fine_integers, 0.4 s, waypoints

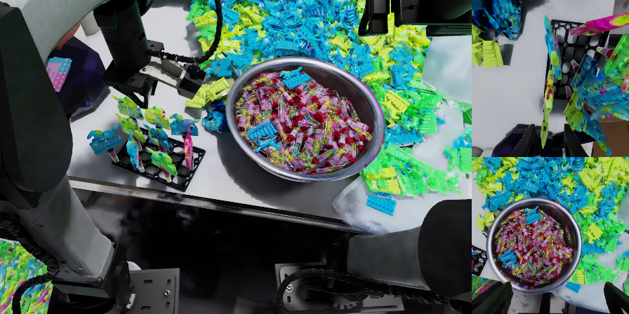R 280 -237 318, 49 0 -87, -1 -100 0, 93. L 317 140 147, 3 -1 -100, -95 30 -3, 30. Camera -74 11 585, 51 -5 -86, -5 -100 3
27972,-23655,31766,-30371,137,-8027,9320,31741,13985,14711,-18539,25153,-371,2991

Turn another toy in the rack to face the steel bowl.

27973,-23646,31777,-30366,135,-8033,9320,28193,19106,15087,-24507,19505,-17,2978
